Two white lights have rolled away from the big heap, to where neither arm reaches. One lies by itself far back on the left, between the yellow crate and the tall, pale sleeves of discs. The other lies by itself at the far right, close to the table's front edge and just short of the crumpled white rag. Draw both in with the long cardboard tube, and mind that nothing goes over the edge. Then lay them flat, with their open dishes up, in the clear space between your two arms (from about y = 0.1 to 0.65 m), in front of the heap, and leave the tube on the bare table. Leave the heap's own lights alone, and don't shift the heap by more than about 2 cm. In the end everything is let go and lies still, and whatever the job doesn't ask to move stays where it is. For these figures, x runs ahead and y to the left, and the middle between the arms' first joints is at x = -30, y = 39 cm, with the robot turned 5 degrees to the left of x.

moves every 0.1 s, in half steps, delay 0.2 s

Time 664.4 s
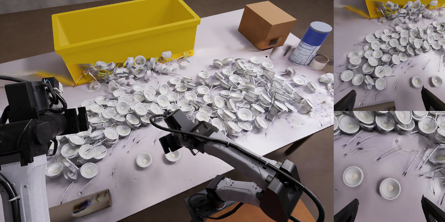C552 R506681354474585547587500549091 L427620339488572568599500517091

done
